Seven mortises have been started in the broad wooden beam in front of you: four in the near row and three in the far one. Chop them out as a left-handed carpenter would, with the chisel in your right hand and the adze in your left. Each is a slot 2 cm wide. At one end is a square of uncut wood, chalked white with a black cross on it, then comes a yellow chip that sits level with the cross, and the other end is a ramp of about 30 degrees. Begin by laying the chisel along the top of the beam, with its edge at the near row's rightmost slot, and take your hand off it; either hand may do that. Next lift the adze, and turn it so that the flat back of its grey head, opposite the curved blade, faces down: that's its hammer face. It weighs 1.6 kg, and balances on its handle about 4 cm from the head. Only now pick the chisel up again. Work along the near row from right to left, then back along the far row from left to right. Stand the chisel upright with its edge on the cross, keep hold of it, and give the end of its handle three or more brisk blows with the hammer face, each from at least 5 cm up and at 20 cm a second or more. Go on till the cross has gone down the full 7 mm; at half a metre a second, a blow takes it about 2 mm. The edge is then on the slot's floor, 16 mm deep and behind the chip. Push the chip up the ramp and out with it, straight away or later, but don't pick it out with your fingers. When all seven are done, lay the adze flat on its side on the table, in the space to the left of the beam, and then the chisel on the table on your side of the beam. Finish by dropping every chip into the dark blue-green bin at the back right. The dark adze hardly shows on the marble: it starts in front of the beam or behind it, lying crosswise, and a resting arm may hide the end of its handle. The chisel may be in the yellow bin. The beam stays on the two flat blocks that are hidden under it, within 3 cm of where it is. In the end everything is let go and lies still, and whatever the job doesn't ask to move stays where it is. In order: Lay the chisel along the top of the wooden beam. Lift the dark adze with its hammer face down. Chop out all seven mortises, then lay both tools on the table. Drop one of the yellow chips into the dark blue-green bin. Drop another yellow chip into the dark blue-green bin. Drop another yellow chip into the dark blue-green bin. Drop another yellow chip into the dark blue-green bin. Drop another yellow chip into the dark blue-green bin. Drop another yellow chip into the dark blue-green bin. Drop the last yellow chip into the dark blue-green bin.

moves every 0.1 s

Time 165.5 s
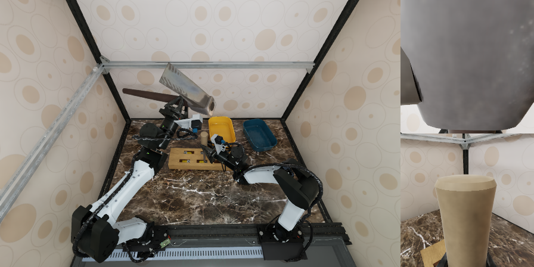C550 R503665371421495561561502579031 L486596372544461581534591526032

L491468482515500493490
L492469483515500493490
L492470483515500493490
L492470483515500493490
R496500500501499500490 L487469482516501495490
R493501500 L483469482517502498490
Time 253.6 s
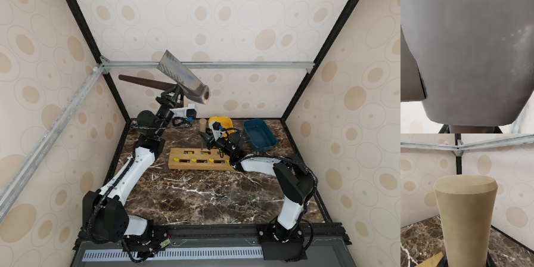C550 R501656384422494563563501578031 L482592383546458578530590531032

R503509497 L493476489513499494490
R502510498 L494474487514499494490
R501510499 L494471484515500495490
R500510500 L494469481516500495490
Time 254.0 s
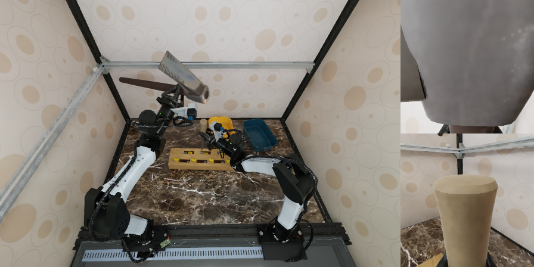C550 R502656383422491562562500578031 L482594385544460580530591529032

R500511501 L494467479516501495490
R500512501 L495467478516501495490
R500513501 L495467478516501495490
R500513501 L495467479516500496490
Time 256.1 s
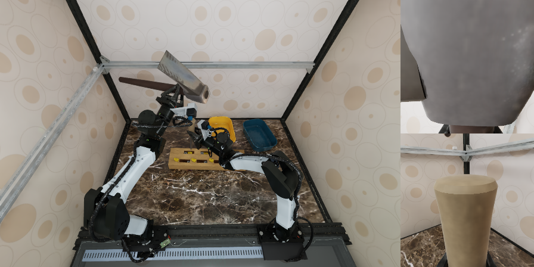C550 R486655384420490560560502580031 L482593385544459580530591530032

R478503504498502497490 L494471482515500495490
R481502504499502498490 L494471482515500495490
R482501503500502498490 L494471483515500495490
R483502501500502498490 L494471483515500496490
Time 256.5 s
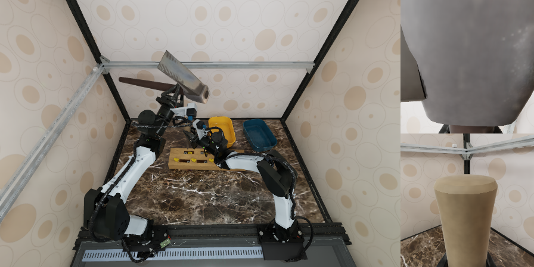C550 R482656385421491561561502580031 L482593385544459580530591530032

R486502500499501497490 L495471482515500496490
R489503500 L495471482515500496490
R491505500 L495471482515501495490
R491507500 L495471482515500495490
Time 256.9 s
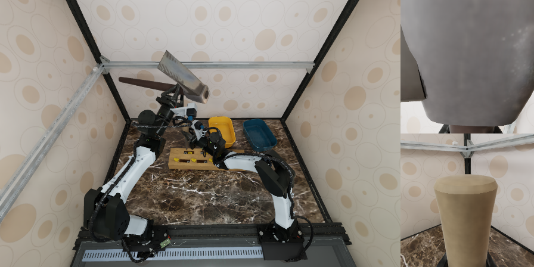C550 R480657385421492561561503580031 L482593385544459580530591530032

R491506500 L495471482515500495490
R492502499 L495471482515500496490
R493497498 L494471483515500495490
R494494498 L494471483515500495490
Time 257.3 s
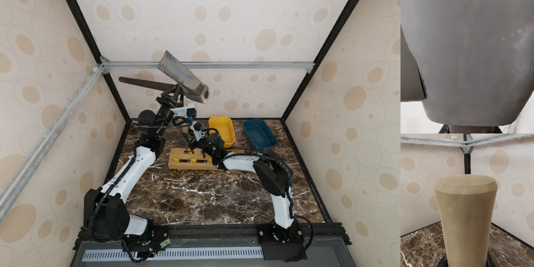C550 R480660386421494561561503579031 L482593385544459580530591530032

R494494498 L495471482515500495490
R494494498 L494471483515500495490
R494495498 L494471483515500495490
R496497500 L494471483515500495490
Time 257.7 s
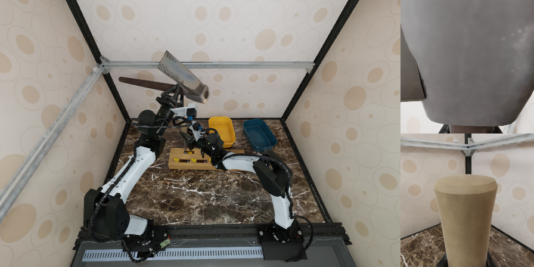C550 R478658385421492561561502579031 L482593385544459580530591530032

L495471482515500496490
R501504502 L495471482515500495490
R501505501 L494471483515500495490
R501504501 L494471483515500495490
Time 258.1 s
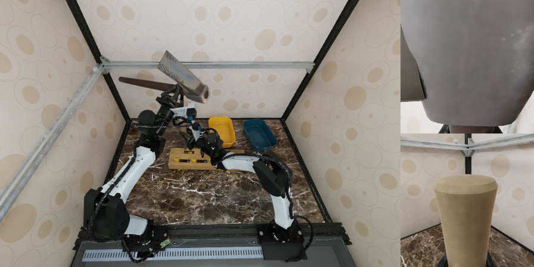C550 R478658385421493561561501579031 L482593385544459580530591530032

R501503501 L494471483515500496490
R501502500 L495471482515500495490
R501501500 L495471482515500495490
L495471482515500495490
L494471483515500495490
R501502500 L494471483515500495490
R501504499500501501490 L494471483515500495490
R500505498 L494471482515500495490
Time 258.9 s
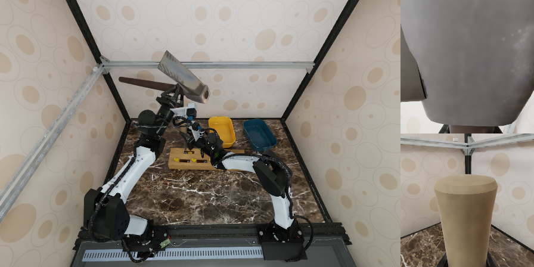C550 R478658385421493561561501579031 L482593385544459580530591530032

R500506497 L494471482515500495490
R500505496 L494471483515500495490
R500503495 L494471482515500495490
R500502495 L494471482515500495490
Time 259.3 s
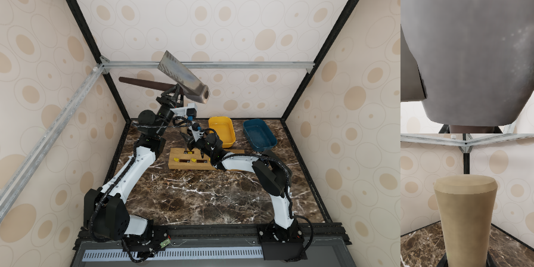C550 R478660385422494562562502578031 L482593385544459580530591530032

R500501495 L495471482515500495490
R499500495 L494471483515500496490
R499499496 L494471483515500495490
R499498497 L494471482515500495490
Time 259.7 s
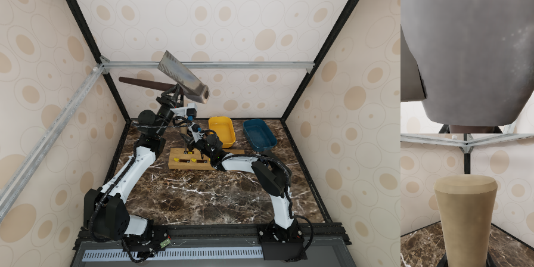C550 R478660384422493562562501578031 L482593385544459580530591530032

L495471482515500496490
L495471482515500496490
L495471482515500495490
L495471482515500495490
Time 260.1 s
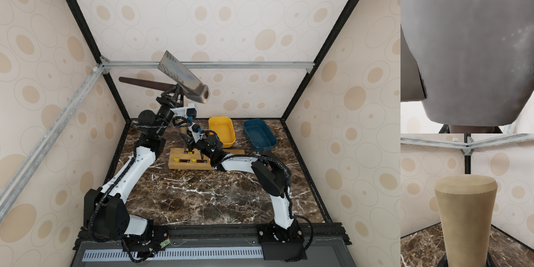C550 R478660384422492562562501579031 L482593385544459580530591530032

L494471482515500495490
R500504501 L494471483515500495490
R499507501 L494471483515500496490
R499508502499500499490 L494471482515500495490
R499509502 L495471482515500495490
R499509502498500498490 L495471482515500495490
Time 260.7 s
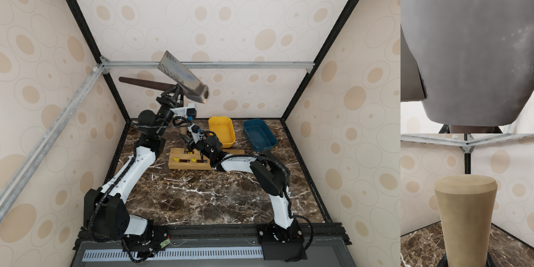C550 R478662384422493562562501579031 L482593385544459580530591530032

R500507501 L494471483515500496490
R499508501 L494471483515500496490
R499511502 L494471482515500495490
R499511502498500498490 L495470482515500495490
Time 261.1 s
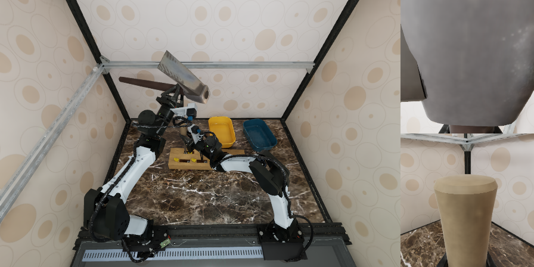C550 R477663385422494562562502579031 L482593385545459580530591530032

R499511502 L495471482515500495490
R499509501498500498490 L494471483515500495490
R500508501 L494471483515500495490
R499509502 L494471483515500495490
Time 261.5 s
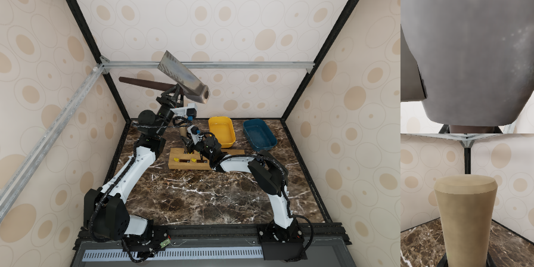C550 R477666385422495562562502578031 L482593385545459580530591530032

R499512502498500498490 L495471482515500495490
R499511502498500498490 L495471482515500495490
R499514502497500497490 L494471483515500495490
R499517502497500497490 L494471483515500495490
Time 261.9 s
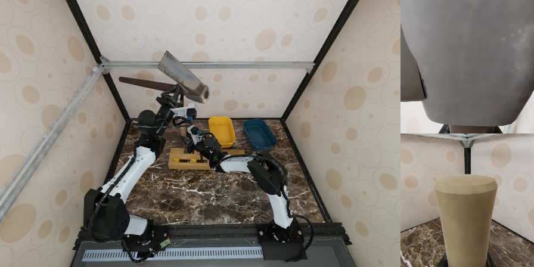C550 R477666385422495562562502578031 L482593385545459580530591530032

R499517502497500496490 L494471483515500495490
R498520502496500496490 L495471482515500496490
R498523503495500495490 L494471483515500496490
R498524503495500495490 L494471482515500496490
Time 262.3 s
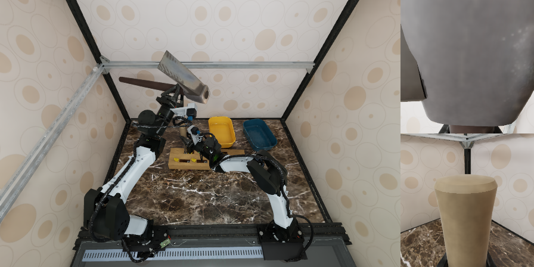C550 R477666385422494562562502578031 L482593385545459580530591530032

R498527503495500494490 L495471482515500496490
R500500500500500500490 L495471482515500495490
L495471482515500496490
L494471482515500496490
L494471482515500496490
R503501500 L495471482515500495490
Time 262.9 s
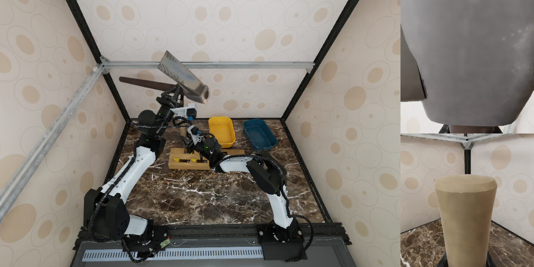C550 R477666385422493562562502579031 L482593385545459580530591530032

R506500500 L495471482515500495490
R507499499 L494471483515500495490
R506500500 L494471483515499495490
R505500501 L494471483515500495490
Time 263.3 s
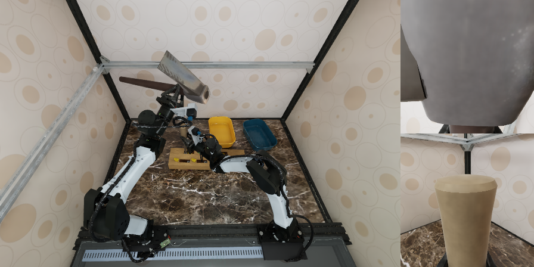C550 R477666384422492562562501579031 L482593385545459580530591530032

R504500501 L494471483515500495490
R504500501 L494471483515499495490
R504500501 L494471483515500495490
R503500500 L494471483515500495490
R502500499 L493471483515499495490
L494471482515500495490
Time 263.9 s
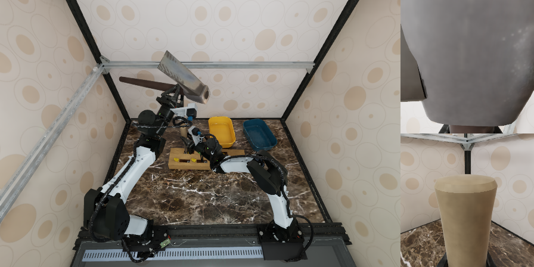C550 R478666384422493562562501579031 L482593385545459580530591530032

L494471483515500495490
L494471483515500495490
L494471482515500495490
L494471483515500495490
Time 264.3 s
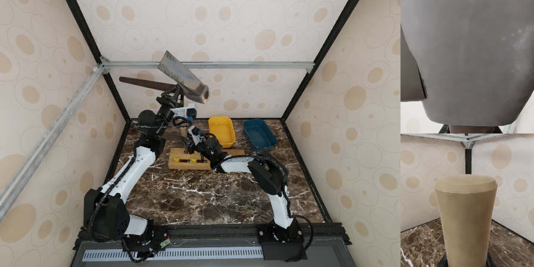C550 R478666384421494561561502579031 L482593385545459580530591530032

L494471482515500495490
R504499501500501500490 L494471482515500495490
R507499501500502500490 L494471482515500495490
R511499501 L494471483515500495490
R512499502500503500490 L494470482515500495490
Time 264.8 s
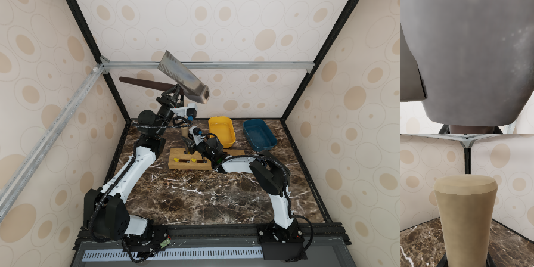C550 R480666384422495562562502579031 L482593385545459580530591529032

R513499502 L495471482515500496490
R513498502500503500490 L494471482515500496490
R513496502501503500490 L494470482516500496490
R513494503501503500490 L494471482515500496490
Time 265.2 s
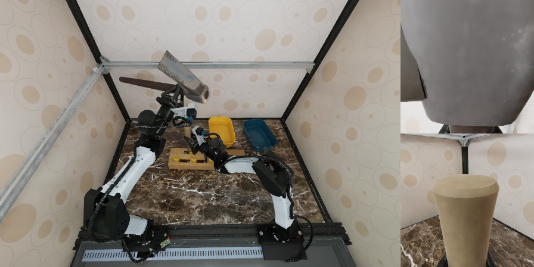C550 R483666383422497563563503578031 L482593385545459580530591529032

R512492503502503500490 L495471483515500496490
R512491503502503501490 L495471482515500496490
R512489502503503501490 L494470482515500496490
R513488502503503501490 L495471482515500496490
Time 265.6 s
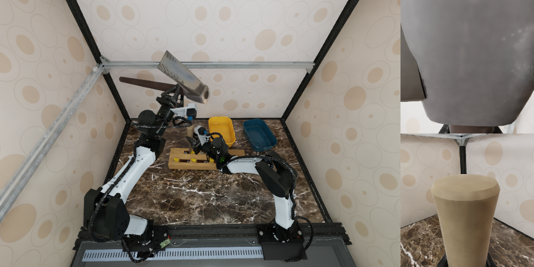C550 R486665383423497564564503577031 L482593385545459580530591529032

R513487503503504501490 L495471482515500496490
R514487503503504501490 L495471482515500496490
R510489503504503501490 L495471482515500496490
R510489503504503501490 L495471482515500496490
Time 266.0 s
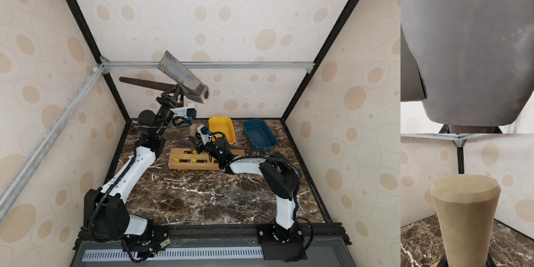C550 R489664383424498565565504576031 L482593385545459580530591529032

R509488503504503501490 L495471483515500496490
R509488503504503501490 L495471483515500495490
R511488504504503502490 L495471483515500495490
R511489503504504502490 L495471483515500495490
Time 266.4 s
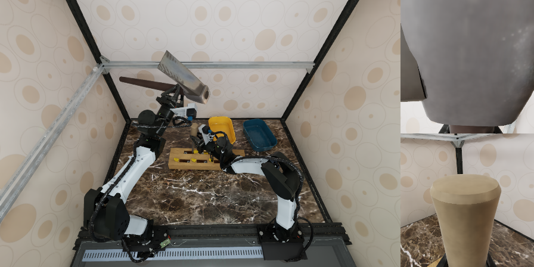C550 R491663383424498565565504576031 L482593385545459579530591529032

R510489503504503501490 L494471483515499495490
R508489503504503501490 L494471483515499495490
R507489504504503502490 L494471483515500495490
R505491504504503502490 L494471483515500495490
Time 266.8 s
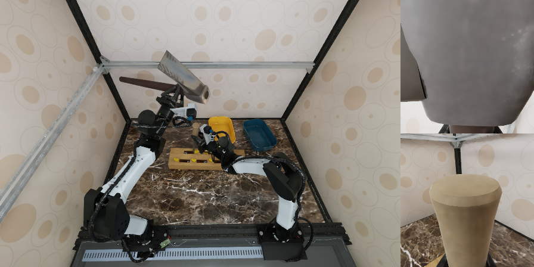C550 R492662383425498566566504575031 L482593385545459579530591529032

R504491503504503501490 L495471483515500495490
R504491503504503501490 L495471483515499495490
R504491503504503501490 L494471483515499495490
R503491503504502501490 L494471483515499495490
R503492503504502502490 L493471483515499495490
R502492502504502502490 L494471483515499495490
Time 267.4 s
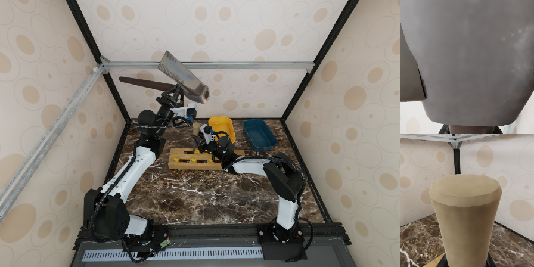C550 R493662383426498567567503575031 L482593385545459579530591529032

R502493502503501502490 L493471483515499495490
R499494500 L493471483515500495490
R497494498 L494471483515500495490
R497496497 L495471482515500495490
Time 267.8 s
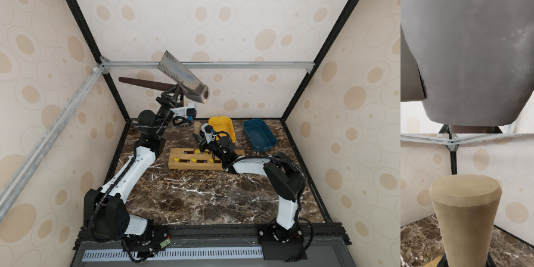C550 R494661385427496569569501573031 L482593385544459580530591530032

R497497497 L496471482515500496490
R497499498 L494471482515500495490
R497500498 L494471483515500495490
R497501498 L495471482515500495490
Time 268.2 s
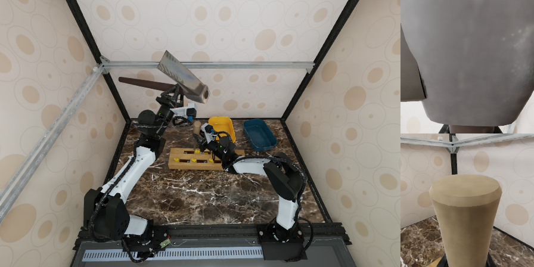C550 R494660384427494568568501573031 L482593385544459580530591530032

R498501499 L495471482515500496490
L494471482515500496490
L494471482515500495490
L495471482515501495490
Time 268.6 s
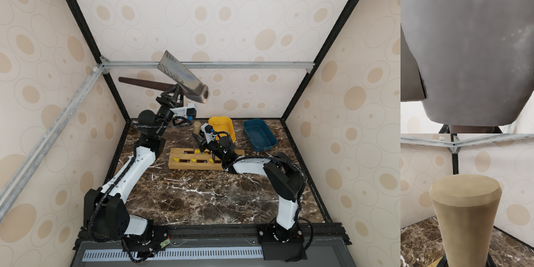C550 R494660384426494567568501574031 L482593385544459580530591530032

L495471482515501495490
R501493500 L495471482515500496490
R502486500499500499490 L495471482515500496490
R511485499498498497490 L495471482515500496490
R517484498497496496490 L495471482515500495490
R519485499497496496490 L495471482515501495490
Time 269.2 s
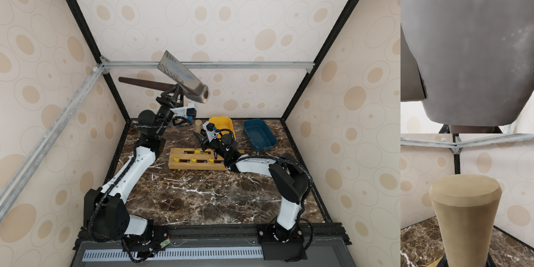C550 R496656384425495566566501575031 L482593385544459580530591530032

R518496498497496495490 L494471482515500495490
R513510496495496494490 L494471482515500496490
R509519495494496493490 L495471482515500496490
R509521495493496493490 L495471482515500496490
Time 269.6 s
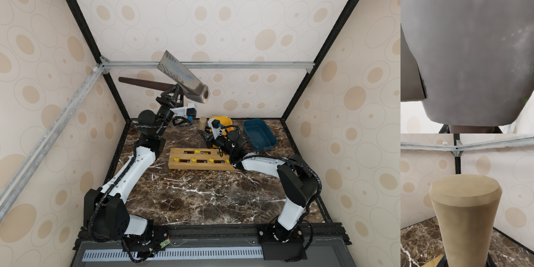C550 R500653384423496564564501577031 L482593385544459580530591530032

R507518497495497494490 L495471482515501495490
R506515497497498495490 L495471482515500495490
R504515497498499496490 L495471482515500496490
R503515497498500496490 L495471482515500496490
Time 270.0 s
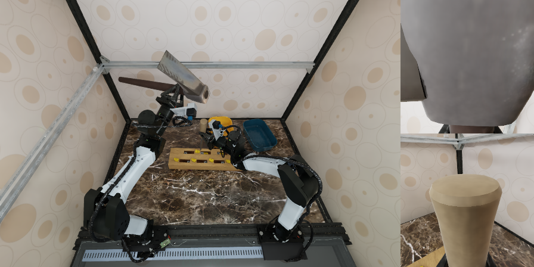C550 R502657383422500562562502578031 L482593385544459580530591530032

R503511498498500497490 L494471483515500495490
R503508499 L495471482515500495490
R502507499 L495471482515500495490
R503507499 L494471483515500496490
R503507499 L494471483515500495490
R503506500 L495471482515500495490
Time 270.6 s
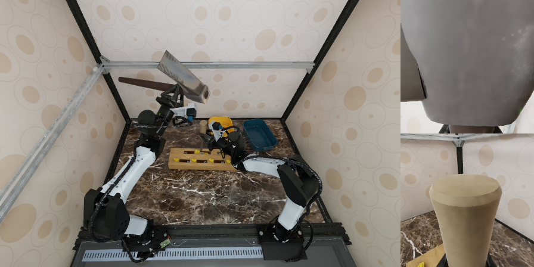C550 R502658383422502562562503578031 L482593385544459580530591530032

R502504500 L496471482515501495490
R502502500 L494471483515500495490
L494471483515500496490
L495471482515500496490
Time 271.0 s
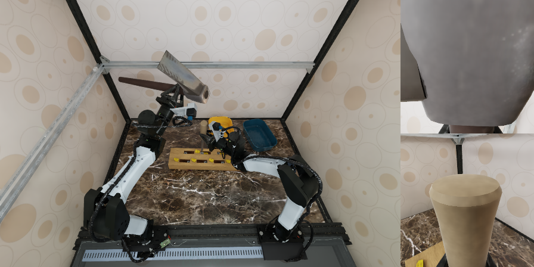C550 R503659383422503562562502578031 L482593385544459580530591530032

L495471482515500496490
L495471482515500495490
L494471483515500495490
L494471483515500495490
R500500501 L494471483515500495490
R499501502 L495471482515500495490
R499501503 L495471482515500495490
R499501504 L494471483515500495490
R499501503 L494471483515500495490
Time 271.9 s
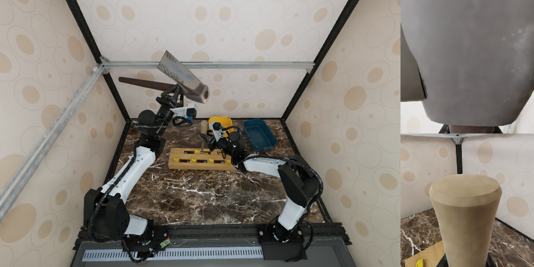C550 R503659383422503562562502578031 L482593385544459580530591530032

R499501503 L494471483515500495490
R498501502 L495471482515500496490
R498501502 L494471482515500495490
R498501502 L494471482515500495490
R498501502 L494471483515500495490
R498501502 L494471482515500496490
R498501502 L494471482515500495490
R498501502 L495471482515500495490
R498501502 L495471482515500495490
R498501502 L494471483515500495490
R498501502 L494471483515500495490
L494471483515500495490
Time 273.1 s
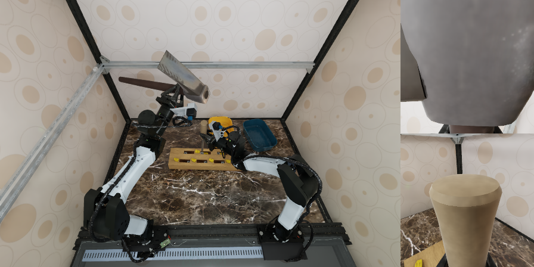C550 R503660384422503562562502578031 L482593385544459580530591530032

L495471482515500495490
L494471482515500495490
L494471482515500495490
L494471483515500495490
R500502501500500499490 L495471482515500495490
R499505501 L494471482515500495490
R499506501 L494471483515500495490
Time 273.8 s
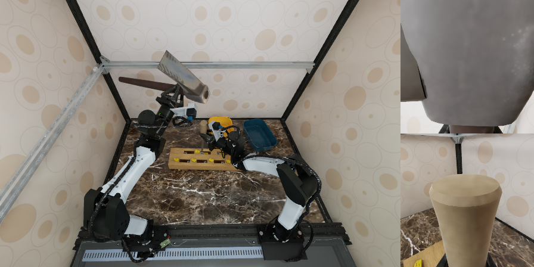C550 R503660384422503562562502578031 L482593385544459580530591530032

R499508501498500499490 L494471483515500495490
R499508501 L494471482515500495490
R500506501 L495471482515500495490
R499508501499500499490 L494471482515500495490
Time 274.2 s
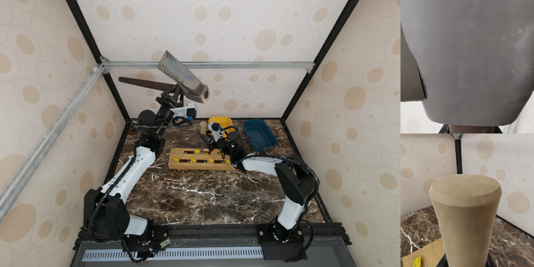C550 R502663384422506562562502578031 L482593385544459580530591530032

R499508501499500499490 L494471483515500496490
R500506501 L494471483515500495490
R500507501499500499490 L495471482515500496490
R500507501 L495471482515500496490
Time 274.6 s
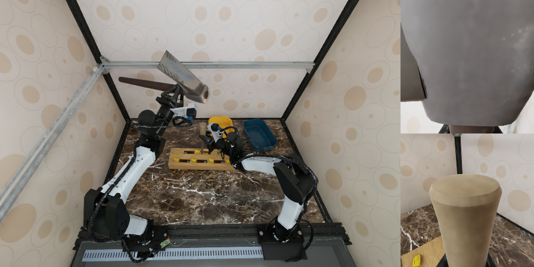C550 R502664385422507562562503578031 L482593385544459580530591530032

R500508501498500499490 L494471482515500496490
R500511501 L495471482515500496490
R500514501497500498490 L495471482515500496490
R500515501497500498490 L495471482515500496490
